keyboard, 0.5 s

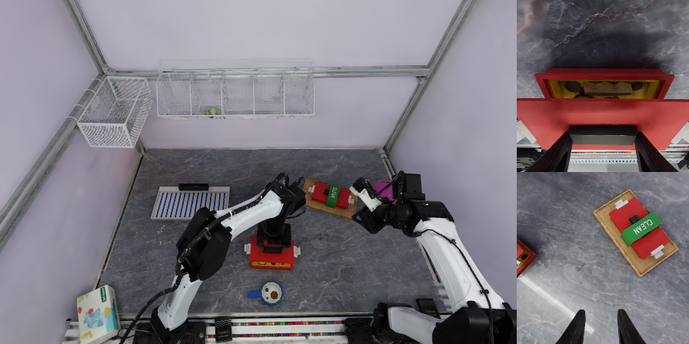R 319 708 413, -34 82 47, 81 0 59, 29. L 53 816 352, -2 98 -18, 100 1 -5, 60. Camera 894, 1 77 64, 100 -1 0

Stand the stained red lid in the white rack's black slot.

L> d4 r29 w2 i1 l1 x7
